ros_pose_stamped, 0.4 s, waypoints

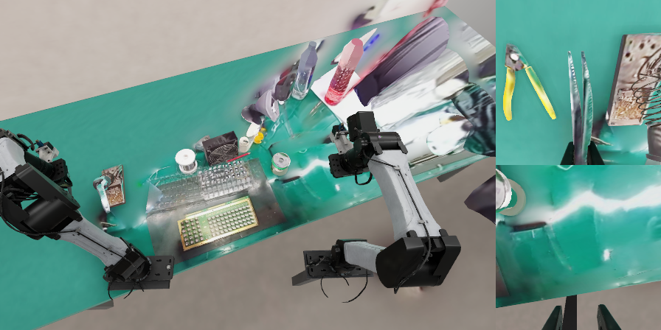R 251 -301 177, 24 3 -97, 15 -99 0, 30. L 246 548 118, 6 -9 -99, 36 -93 10, 11. Camera -110 -3 895, 47 -3 -88, -3 -100 2
right_pose: {position: {x: 0.2509, y: -0.3013, z: 0.1771}, orientation: {x: -0.990, y: -0.075, z: -0.122, w: 0.007}}
right_gripper: {position: 0.0302}
left_pose: {position: {x: 0.2457, y: 0.5477, z: 0.1179}, orientation: {x: 0.981, y: 0.185, z: 0.020, w: 0.048}}
left_gripper: {position: 0.0114}

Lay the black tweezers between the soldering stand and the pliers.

right_pose: {position: {x: 0.2508, y: -0.3017, z: 0.1774}, orientation: {x: -0.989, y: -0.081, z: -0.122, w: 0.008}}
right_gripper: {position: 0.0309}
left_pose: {position: {x: 0.2523, y: 0.5412, z: 0.0286}, orientation: {x: 0.983, y: 0.172, z: 0.016, w: 0.068}}
left_gripper: {position: 0.0000}
